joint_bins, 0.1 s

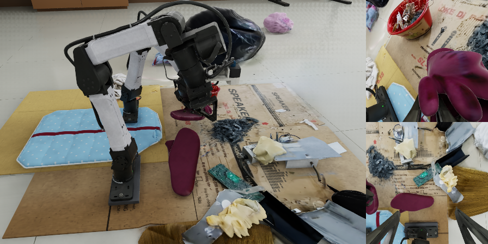R joints -14 78 98 -85 -6 -10, 273 -268 314, 42 1 -91, -2 -100 -3, 92. L joints -42 110 78 -81 -36 -84, 266 116 120, 17 65 -74, 60 -66 -44, 18. Camera 132 -910 687, 9 84 -54, 99 -10 0

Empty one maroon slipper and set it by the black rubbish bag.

128 128 128 128 128 128 255 128 128 128 129 128 129 0
